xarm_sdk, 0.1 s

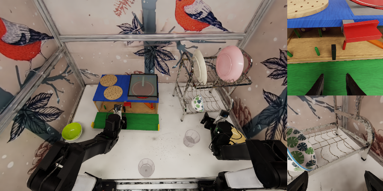R 350 -365 111, 91 -33 -24, -36 -93 -7, 90. L 372 202 102, 88 -9 -46, -11 -99 0, 36. Camera -48 61 797, 64 0 -77, -1 -100 -1
right.set_servo_cartesian([350.1, -365.4, 110.7, -164.3, -75.5, -36.2])
right.set_gripper_position(850)
left.set_servo_cartesian([371.7, 202.4, 101.7, -179.5, -62.8, -6.6])
left.set_gripper_position(335)

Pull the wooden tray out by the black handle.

right.set_servo_cartesian([350.1, -365.4, 110.9, -164.1, -75.5, -36.4])
left.set_servo_cartesian([400.0, 198.5, 82.9, -178.9, -65.0, -8.2])
left.set_gripper_position(342)
